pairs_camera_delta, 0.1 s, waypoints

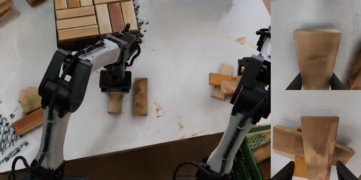R 366 -23 1235, -17 42 89, 10 91 -41, 70. L -67 12 1255, -3 56 83, 100 4 0, 45. Camera 1112, 0 -51 -86

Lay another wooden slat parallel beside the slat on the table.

R: position x=+0 y=+7 z=+10 rotation rx=-1.0 ry=-1.2 rz=+0.5 grip=+1 | L: position x=-1 y=+5 z=+6 rotation rx=+0.2 ry=+0.6 rz=-0.9 grip=-45
